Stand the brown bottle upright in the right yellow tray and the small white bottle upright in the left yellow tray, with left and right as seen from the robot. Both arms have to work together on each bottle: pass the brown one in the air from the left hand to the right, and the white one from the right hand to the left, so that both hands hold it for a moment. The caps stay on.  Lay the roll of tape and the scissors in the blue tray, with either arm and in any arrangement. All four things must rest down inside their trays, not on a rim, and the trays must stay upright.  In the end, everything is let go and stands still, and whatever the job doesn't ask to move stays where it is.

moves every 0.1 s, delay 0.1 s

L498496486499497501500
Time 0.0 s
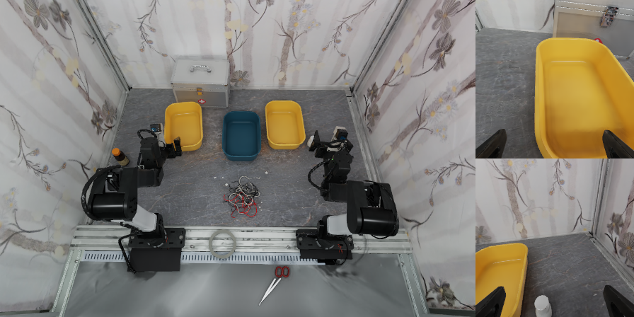C561 R586704387511507599599506488096 L424723392503542590600491501096

L495492472498494502500
L496484453500494503493
L497480443500495503493
L484493447500497504490
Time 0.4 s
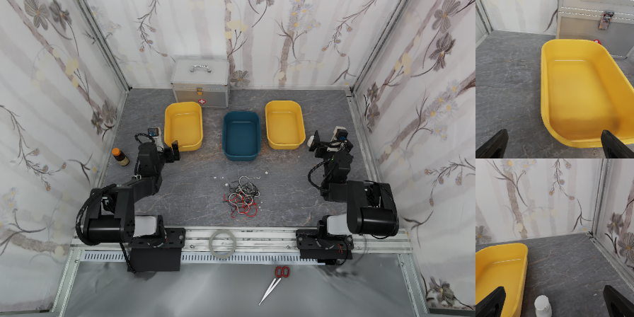C561 R586704387511507599599506488096 L424716381499538592600493504090

L470509455499499504494
L453528469497497505492
L450536478497499505495
L450529488500500505493
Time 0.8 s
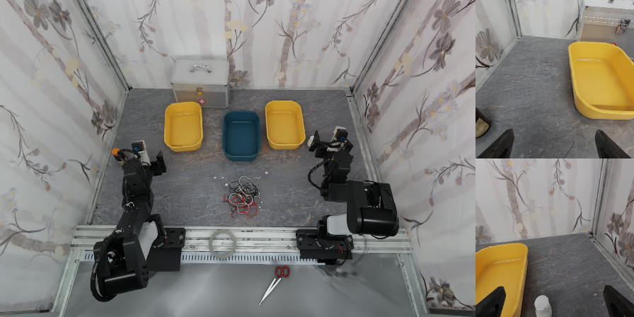C561 R586704387511507599599506488096 L407721368487540591599496516079

L447519496506500506500
L449508501509500508495
L450501503511500510500
L459489507512500512500
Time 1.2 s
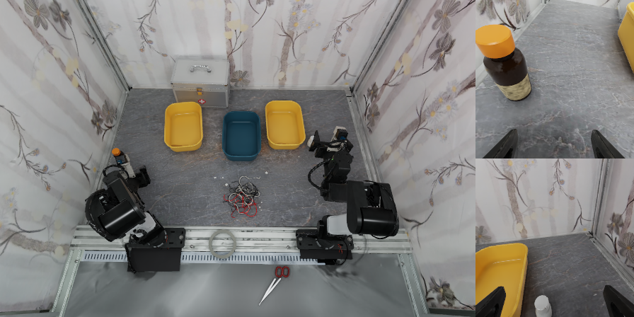C561 R586704387511507599599506488096 L389738362480549585596492527073

L462483510512499512500
L477481511510501511500
L488483509508502509500
L495485507506503507500
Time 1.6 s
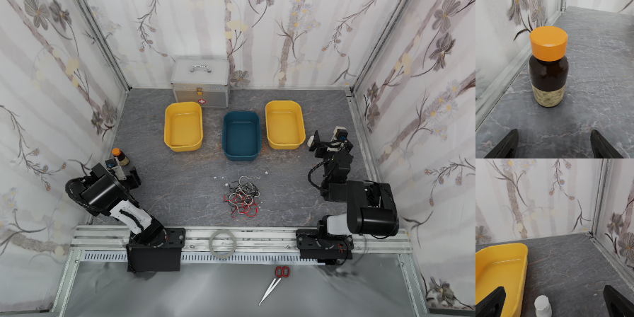C561 R586704387511507599599506488096 L381736363474542587595496530073

L497488506504503505500
L498492504503503503500
L498493504503502503500
L498493503503502503500
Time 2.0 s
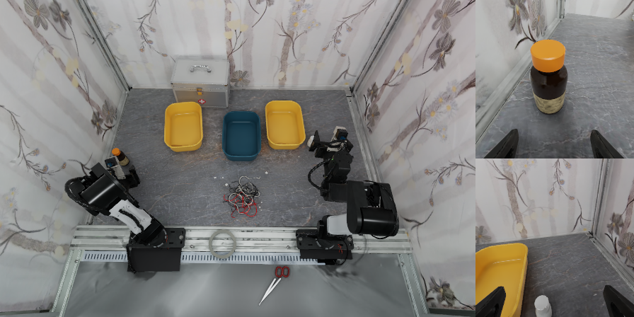C561 R586704387511507599599506488096 L380735364475539588596498528073

L498495503
L499498501
hold
hold
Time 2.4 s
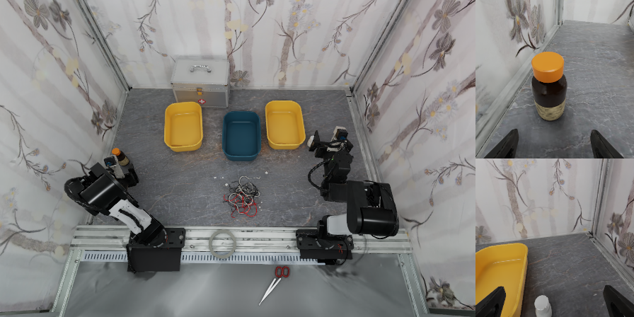C561 R586704387511507599599506488096 L380733365475536590596500527073

L500502499
hold
hold
hold
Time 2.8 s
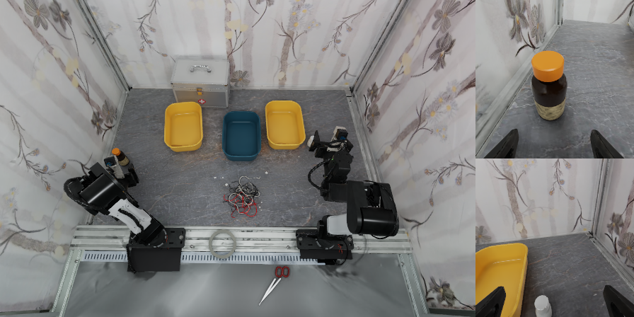C561 R586704387511507599599506488096 L380733364475537590596499527073

hold
L496503505499499500500
L492505510499498500500
L488508518
L485509524
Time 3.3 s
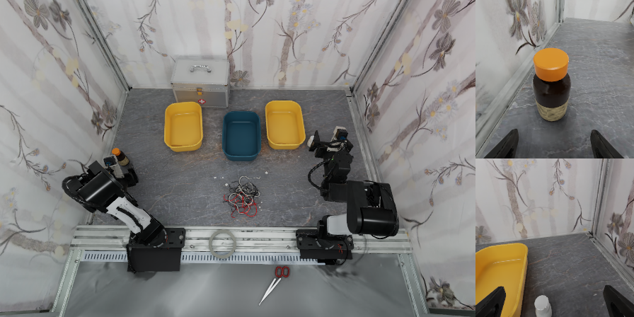C561 R586704387511507599599506488096 L379735366475538589596499527073

L487509524
L488507522501497500500
L492504517501497500500
L494503515
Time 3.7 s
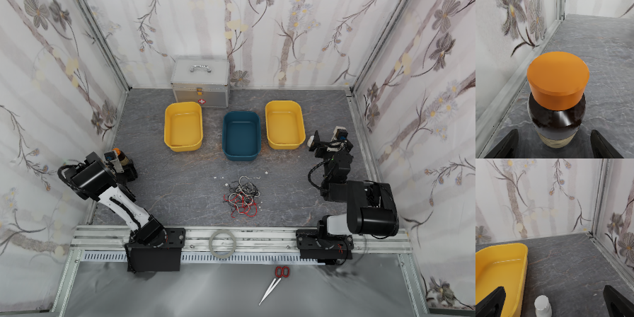C561 R586704387511507599599506488096 L375739374476538589596500526073

L496502511
L497503508501498499500
L498502505
L499501503
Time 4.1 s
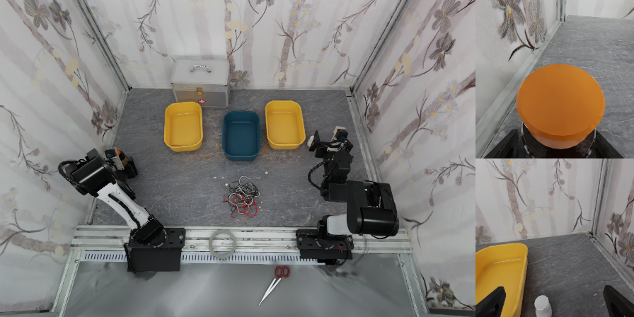C561 R586704387511507599599506488096 L374740376475538589596500527073

L500500502
L500499502
hold
hold
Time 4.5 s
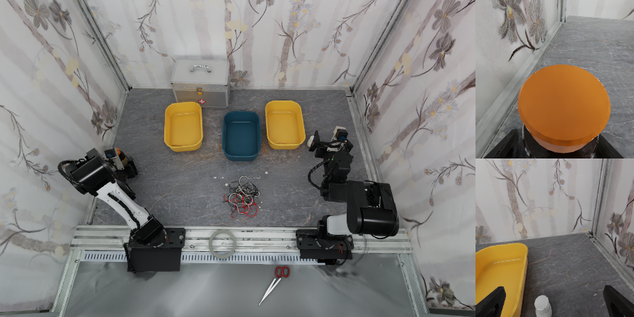C561 R586704387511507599599506488096 L374740376475537589596500527073

hold
hold
hold
hold
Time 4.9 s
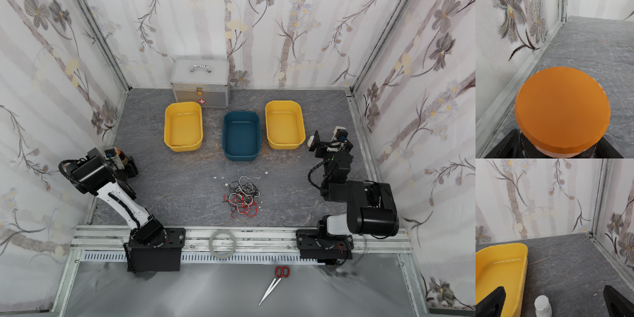C561 R586704387511507599599506488096 L374740377474537589596499528073

hold
hold
L500500501500501500460
L500500500500501500460
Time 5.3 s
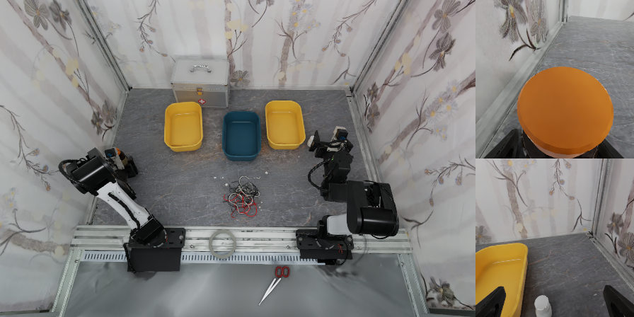C561 R586704387511507599599506488096 L374740377474537589596499528063

L500500500500501500460
L500500500500501500461
L500500500500501500461
L500500500500501500461
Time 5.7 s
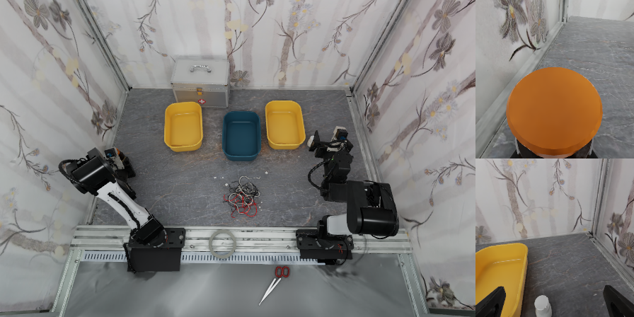C561 R586704387511507599599506488096 L374740377474537589596499528040

R483501496498489497500 L506495494500503500490
R465501491495478494500 L511489487499505500490
R449499484494468492494 L532482482499512500490
R440499478492462490494 L551475479500519501490
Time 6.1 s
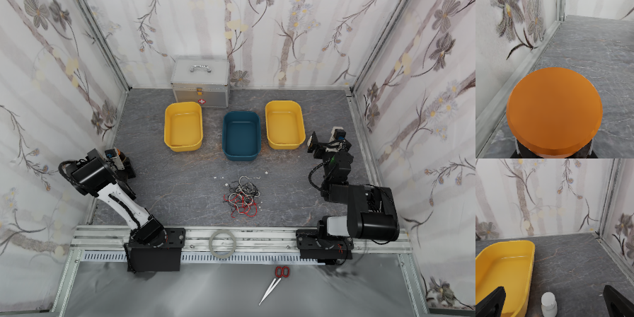C561 R582703386502508600600504498095 L376739375477538589597498526040

R439504475490460489493 L570476484501527501490
R439508474488459488500 L579482487500531500490
R441506476489459488494 L586488490498535498490
R442502476490459489500 L588492489497536498490
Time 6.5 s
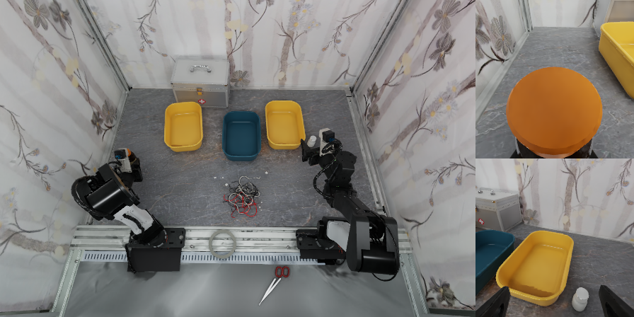C561 R565701380465516592593494537086 L397728371501535594600501498040

R444501475491459489495 L587493487496536497490
R445499474491459489500 L586496485495535497490
R447498473492460489495 L585497483494535497490
R448499472491460489500 L582496484494535497490
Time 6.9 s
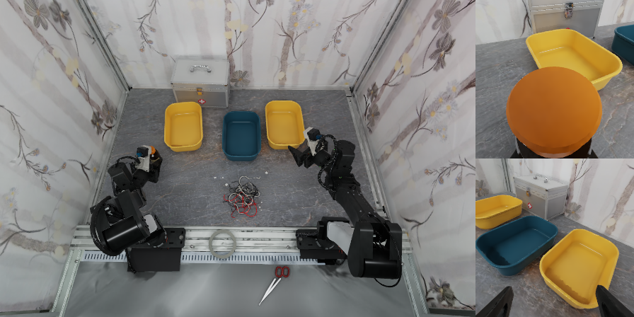C561 R550698375436527572572488569080 L424722369536534587592502461040

R449502470491461490494 L580492486495536498490
R450501469490461490500 L577486489497535499490
R450500468490461490494 L576481491500536500490
R450498468490462491500 L576481490500535500490
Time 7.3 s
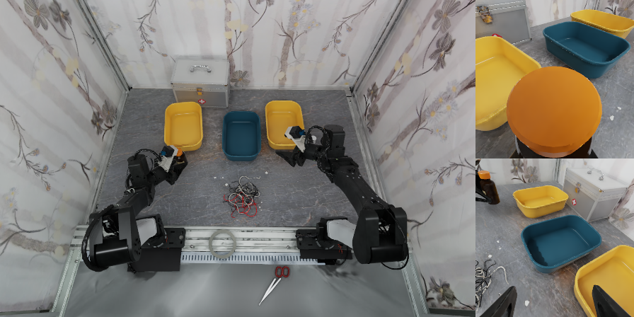C561 R536697372420539546545488589074 L447720366564537568573499432040

R454498468489465492495 L575481490500535500490
R458499467488469493500 L576480489501535499490
R468499472488476495500 L575479490502534499490
R475498475488482496500 L575479490502534499490
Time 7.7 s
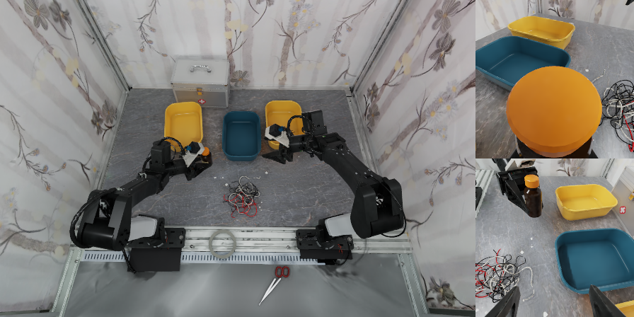C561 R519696366414550512510494599068 L476715363586538533537498407040

R487498481491489498500 L568480490502530499490
R493497484493493500500 L561481491502527499490
R497497487495495501500 L545486491500520499490
R497496490496496502500 L534489492499515499490
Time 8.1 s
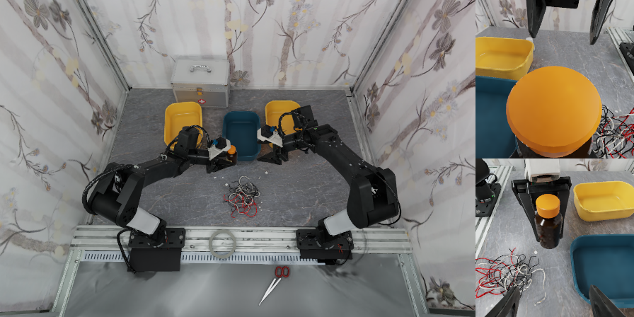C561 R517697364416553503503499600068 L497710362592537508509499400040

R496495491497496502500 L517493493499509499490
R496495492497496502500 L508495494499505499490
R496495493498497502500 L502496495500503499490
R497496495498498502500 L502495495
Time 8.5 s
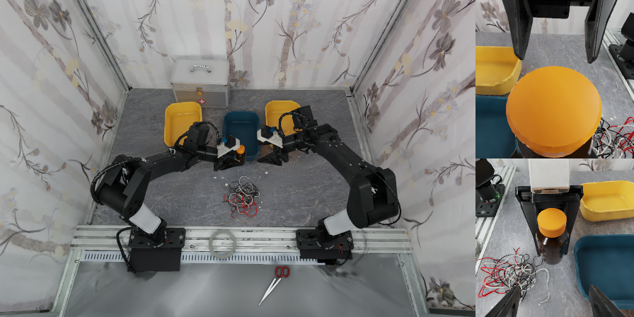C561 R517697362415553501501500600068 L501709361593538503504498400040

R499498497 L502495495500503499490
L502495495
L502495496
L502495498
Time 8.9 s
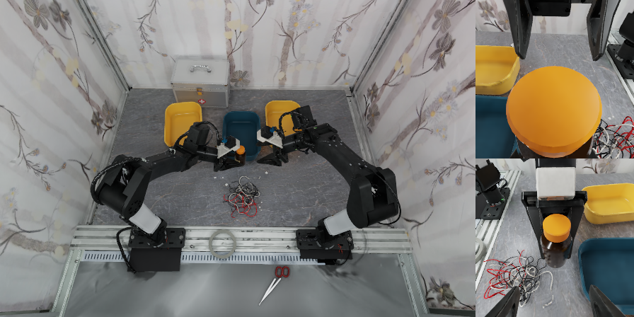C561 R516696361414552499500502600068 L501709360593538501502497400040

L501495499
L501496500
L500498500
L500498500
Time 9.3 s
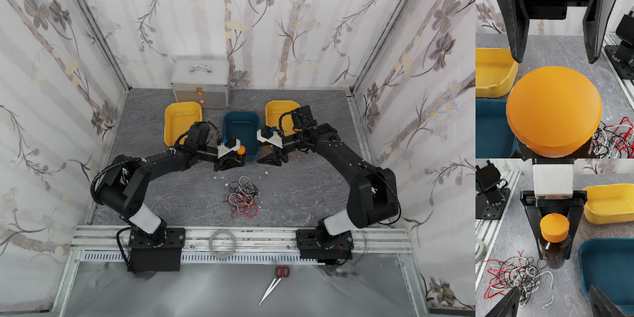C561 R516696361414552499500502600068 L502708360593537500501498400040

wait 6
R491502503499502499500
R482504504497505498500
R468506503497504498500
R460507503499504498500
R466508504500503499500
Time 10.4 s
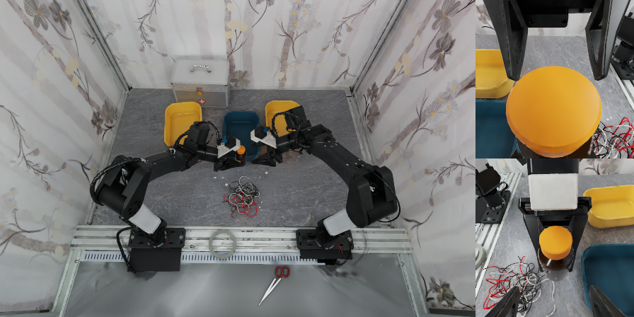C561 R509696360414552497499504600068 L502708360593537500501498400040

R474506506502503499500
R484504507502503500500
R488502505503502500500
R493501504502502500500
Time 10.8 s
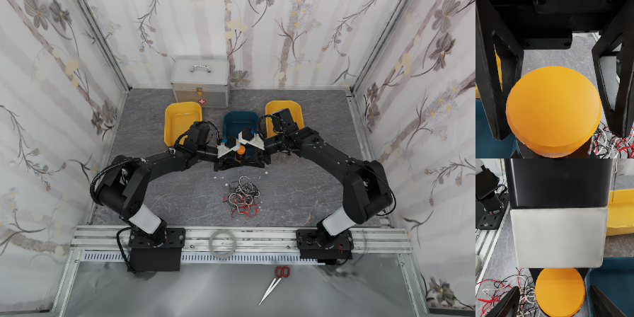C561 R501698360414552496498504600068 L502708360593537500501498400040

R496501504
R498502504
R498502504
R499502503
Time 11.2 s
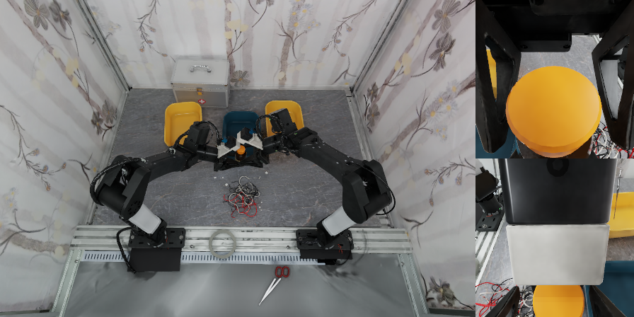C561 R500698360414551497498503600068 L502708360593537500501498400040

R499502503
R499502502
R499501501
hold
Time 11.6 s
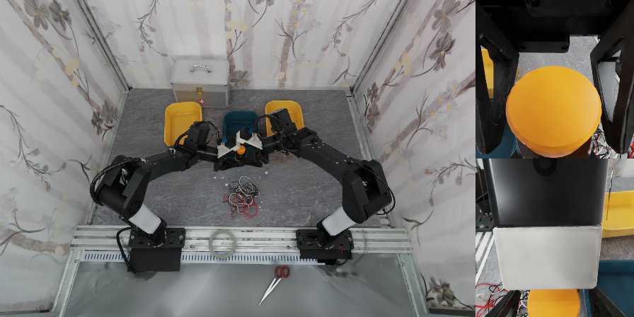C561 R500698361414552498499502600068 L502708360593537500501498400040

hold
hold
hold
hold
R500501499500500500460
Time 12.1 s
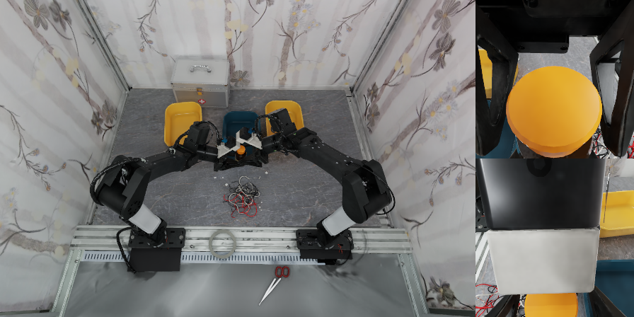C561 R500698361415552499500502600068 L502708360593537500501498400040

R500501499500500500460
R501501499500500500460
R501501500500500500461
R501501500500500500461
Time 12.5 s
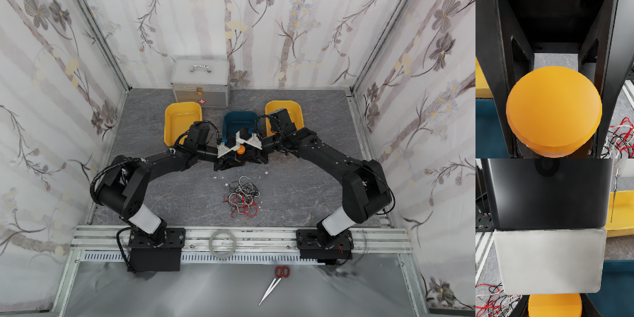C561 R499698361415552499500502600040 L501708360593537500501498400040

R501501500500500500461
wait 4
L500500499500500500526
L500500499500500500526
L500500499500500500523
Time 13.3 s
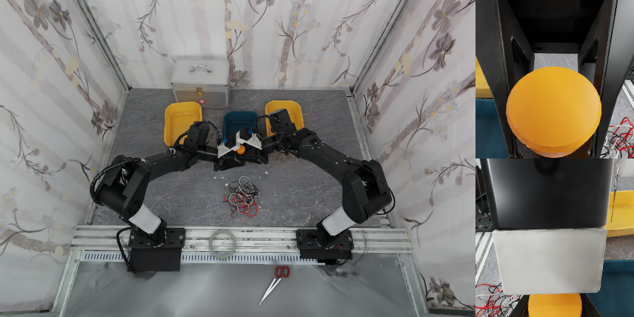C561 R500699361415552499500503600040 L501708360593537500501498400052

R499498501
R499497501 L499502501
R499497500 L499503501
R509495501 L488503499502501500500
R518493500 L477503497504503500500
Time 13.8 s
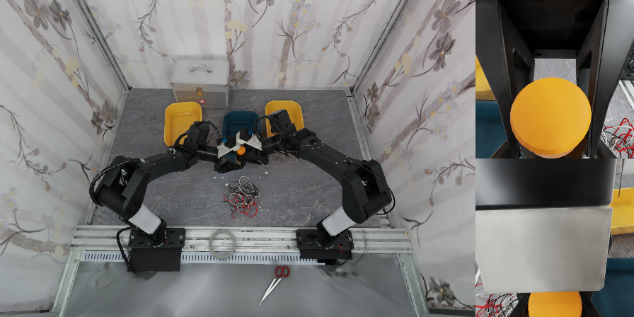C561 R500699361415553499500503600040 L502707360593536500500499400064

R533495514499510500490 L463509485503502506500
R543495526498520500490 L452518474501500513500
R545498538499530500490 L457527452497499520532
R541502547499537500490 L463535439493497526532
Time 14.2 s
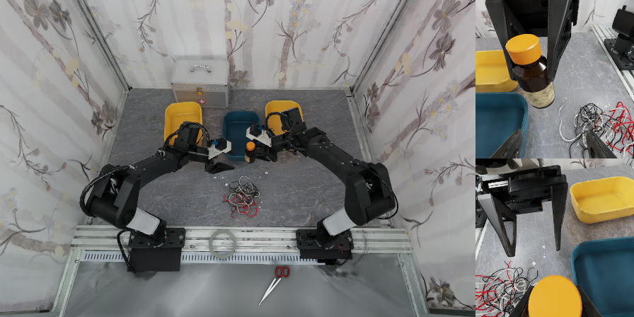C561 R510700367416554509514504599040 L492706357592539503500506400072

R536504552501540500490 L466541431491496530516
R535502556503542501490 L468542429491495532500
R536498558505543501490 L466542432491492533500
R537494559507543501490 L463543435490489534500
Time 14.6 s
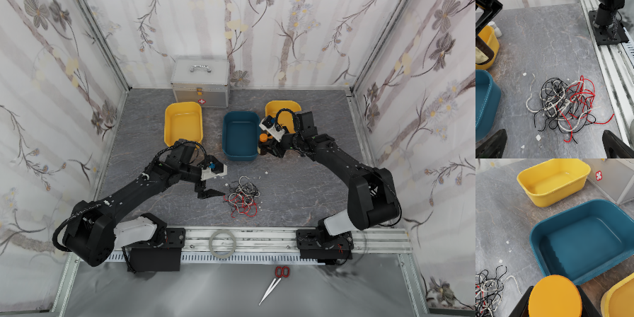C561 R524706381429558541553506585040 L485710333580559502497507400095

R538492559508544502490 L462541439491486533500
R540494559508544502490 L462541443492483533500
R542499558506544502490 L464541442493485532500
R544502557505545501490 L466540444496487530500
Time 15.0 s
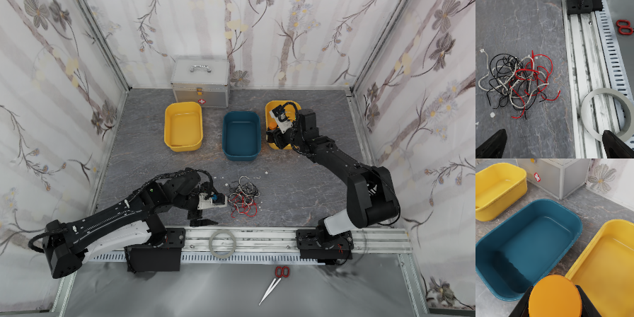C561 R534707395452557567581501558040 L479715308566575498494503400095

R543499556506544501490 L468546454498491530500
R542492558508543501490 L472548466501495528500
R536484557511539502490 L478546488503494523500
R531482554511534502490 L483543501505496519500
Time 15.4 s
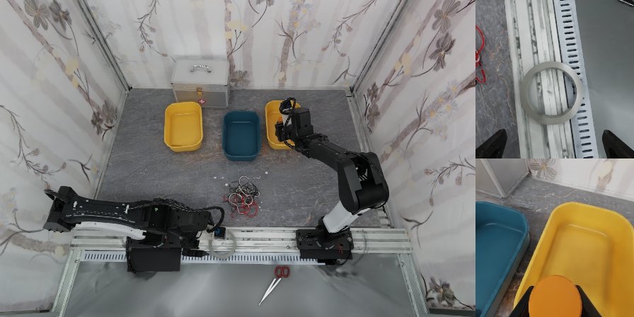C561 R543713407478560577596499528040 L474725290547588490486497401095

R522483543510525502490 L490528508505496511500
R515485534508518502490 L495515509504497505500
R510485523508512502490 L497508509504497503500
R508484517507508502490 L496508509504497503500
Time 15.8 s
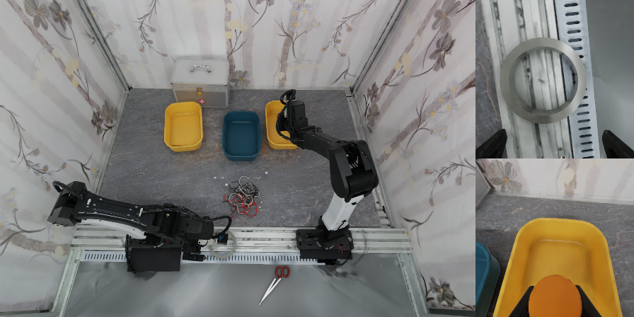C561 R548714417495558582600498507040 L471732290537592491487496401095

R506484513507506502490 L494508508504497503500
R505483512507505501490 L494508508504497503500
R505484512507505501490 L494508508504497504500
R504484512507505501490 L495506506503498503500
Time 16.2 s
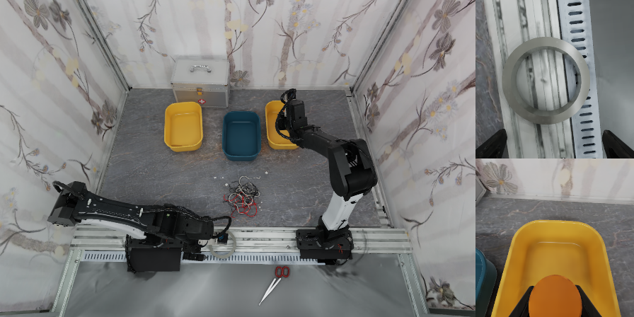C561 R549714418497557582600498505040 L471733290537593493488498401095

R503485510506504501490 L497503504501498502500
R503490507504502501490 L497502502
R502496503 L498501501
L498500499
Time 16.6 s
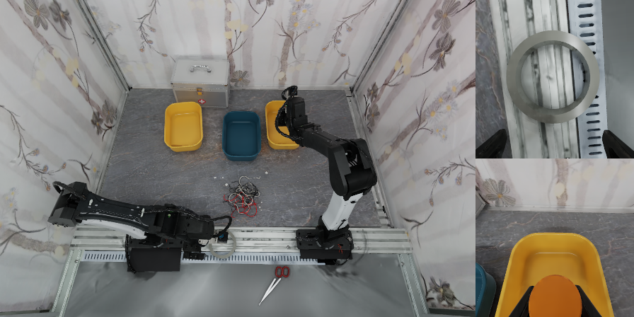C561 R550710421499552585600499501039 L471734292536593496490499401095

hold
R499502499
R499502499
R499502499
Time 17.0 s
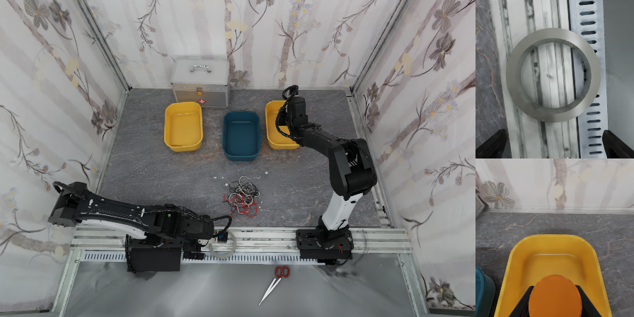C561 R550710421500552585600499501039 L470734292535594496490499400095

R499502499
R499502499
hold
R499502499
hold
R499511499 L505503500
R498521500501500500490 L510507500
R498537499 L515511499
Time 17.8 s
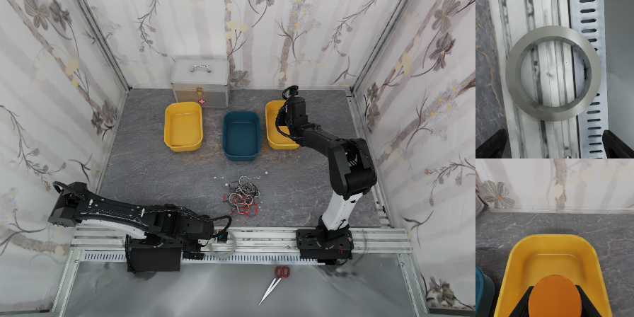C561 R550711421500551586600499501040 L470735292534594496490499400095

R498550497 L519514499
R500546496499500500490 L520511499500500497500
R500534498 L520506499500500496500
R499515500503500501490 L518503499500500496500
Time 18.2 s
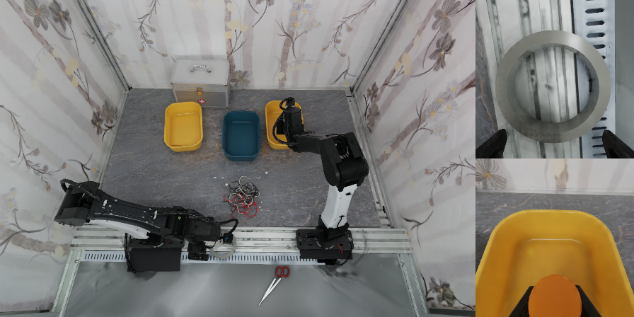C561 R551726420500555583600498501040 L473739292531595496490499400095

R498506501504500502490 L518501499500500496500
R499504499503500501490 L515500499500500496500
R500506497 L514498499500500496500
R500507496 L513496500500500496500
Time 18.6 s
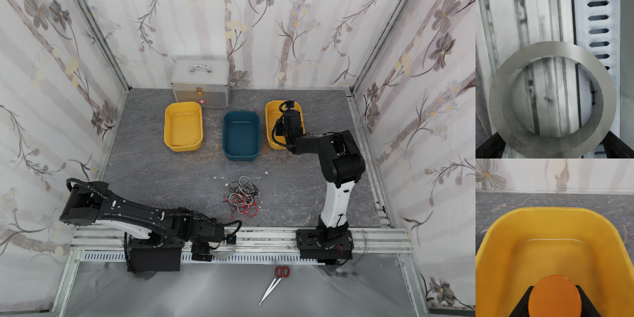C561 R550728421500552586600499501040 L476741291532595496490499400095

R500507495 L511496500500500497500
R500506495 L509496500500500497500
R500506495 L510495500500500497500
R500506495 L510495500500500496500
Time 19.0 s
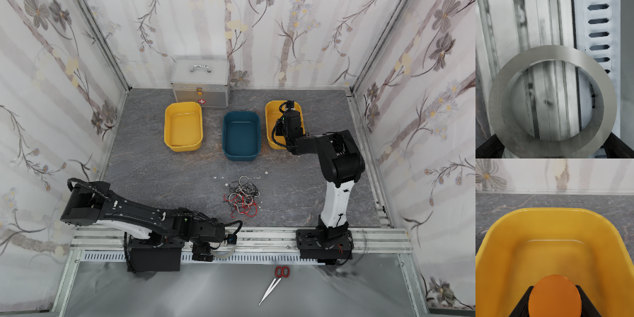C561 R550728421500551586600499501040 L476741291531595496490499400095

R500506495 L510495500500500496500
R500503497 L508495500500500497500
R499502498 L506496500
R499502499 L503498500
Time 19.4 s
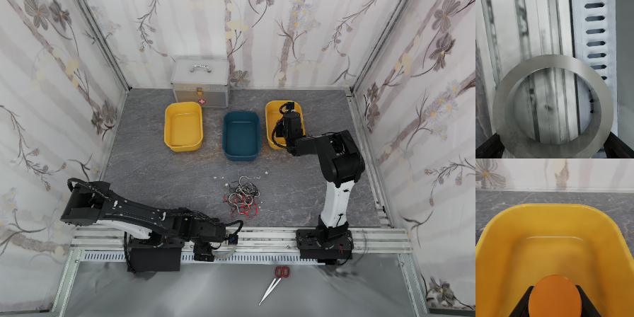C561 R550729421500552586600499501040 L478740291534594496490499400095

R499502499
R499502499
R500502499
R500502499
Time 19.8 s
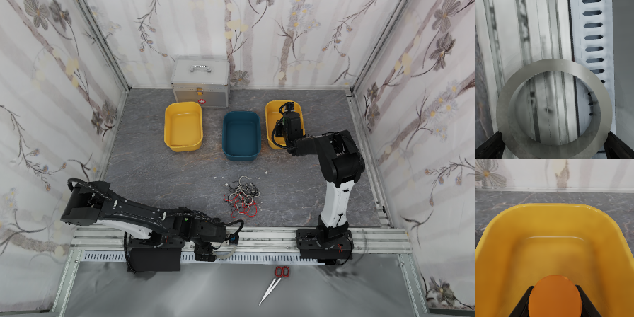C561 R550729420500552586600499501040 L479740291535594496490499400095

R501502499
R501502499
R501502499
R501502499
R501502499499500500517 L499501500500500500478
R501502499499500500517 L499501500500500500478
R501502499499500500516 L499501500500500500480
L499501500500500500480
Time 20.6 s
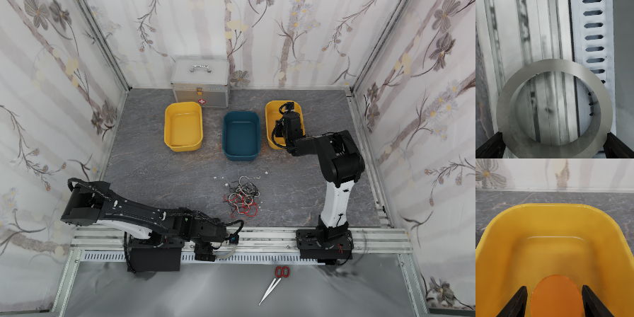C561 R550729420500552586600499501055 L479740291535594496490499400094

L499500500500500500480
L499501500
R500491496 L497492501500498501490
R500481492498499500500 L495483503500496502490
R504466482500496500500 L482466506501488502490
R507449474503493501500 L471452508501481501490
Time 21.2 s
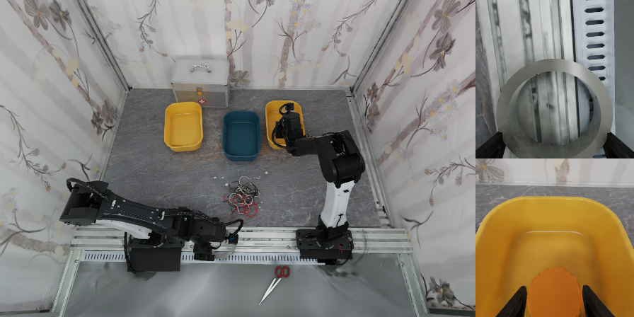C561 R551729418500555583600498501055 L478736292534594497494499400094

R518454462506490501500 L455446509501479501490
R529468456507487501500 L442449509501480504490
R539486450506486500500 L449459527502480506490
R538489451507485500500 L463467545502479507490
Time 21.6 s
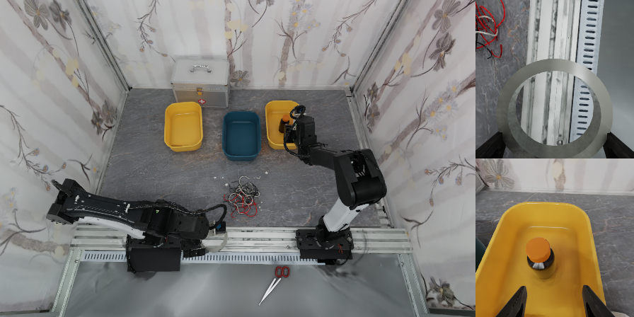C561 R561721402494553584600500507055 L468717294543590503511497401094

R533482455512482501500 L485480564502474507490
R530476457515481501500 L503487566501477505490
R532490467517483500500 L518493564500480503490
R533505475517485499500 L529494565500480499490
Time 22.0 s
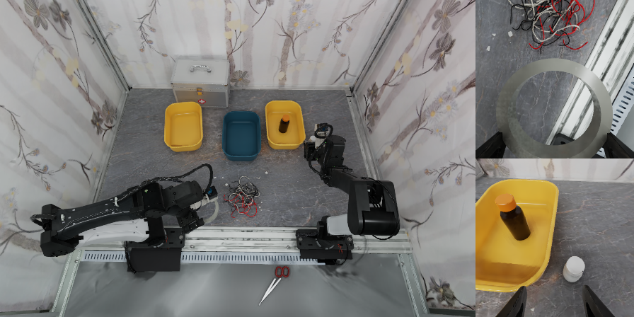C561 R576721388488550586599503513055 L464712315532593519547502412094

R519522497514488499500 L536490568502480495490
R505527515513490498500 L538487572503478493490
R493515525514490497500 L539487573504477492490
R494502525516492496500 L537487574505476493490
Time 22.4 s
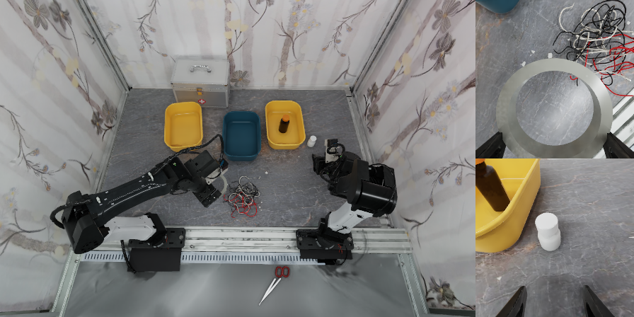C561 R584741382482551584598508516055 L474713339523594524569502428094

R495482523517494495500 L535488574505475494490
R496478519515495496500 L533488575505474495490
R496478514511495496500 L531489575504473496490
R498482511509496497500 L529490573504472497490
